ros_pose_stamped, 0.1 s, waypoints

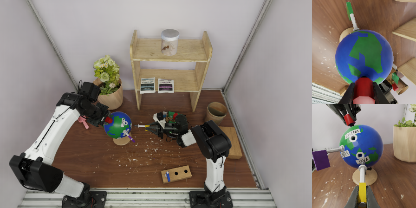R 328 5 133, 8 100 -5, 99 -9 -11, 9. L 312 201 235, 28 -27 -92, 82 -43 37, 28. Camera -125 -42 883, 64 0 -77, 0 -100 0
right_pose: {position: {x: 0.3282, y: 0.0052, z: 0.1334}, orientation: {x: -0.559, y: -0.462, z: -0.480, w: 0.493}}
right_gripper: {position: 0.0091}
left_pose: {position: {x: 0.3116, y: 0.2012, z: 0.2347}, orientation: {x: 0.843, y: 0.500, z: 0.055, w: 0.190}}
left_gripper: {position: 0.0280}

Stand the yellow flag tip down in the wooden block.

right_pose: {position: {x: 0.3245, y: -0.0013, z: 0.1437}, orientation: {x: -0.547, y: -0.470, z: -0.484, w: 0.496}}
right_gripper: {position: 0.0000}
left_pose: {position: {x: 0.3096, y: 0.2012, z: 0.2307}, orientation: {x: 0.847, y: 0.498, z: 0.048, w: 0.180}}
left_gripper: {position: 0.0137}
